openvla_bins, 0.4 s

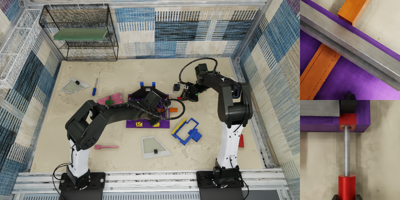R 184 -12 1016, -50 38 78, 2 -89 45, 16. L 43 91 964, 43 23 87, 51 74 -44, 0. Camera 898, -2 -51 -86

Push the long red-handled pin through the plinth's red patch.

116 128 129 128 127 128 0 128 128 128 128 128 128 0
